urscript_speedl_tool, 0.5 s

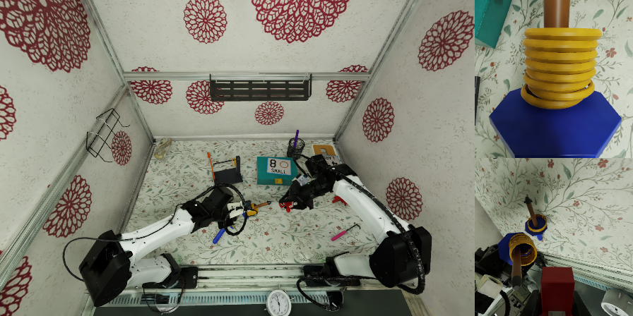R 183 689 346, -66 75 -4, 71 59 -39, 25. L -9 759 336, 50 79 34, 23 26 -94, 19. Camera 885, 0 77 64, 100 0 0

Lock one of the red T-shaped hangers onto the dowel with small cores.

speedl(in_tool([0.005, -0.045, -0.032, 0.28, -0.13, 0.01]), a=5) # right
rq_move(227) # right
speedl(in_tool([0.001, 0.001, 0.002, 0.00, 0.01, 0.00]), a=5) # left
rq_move(255) # left
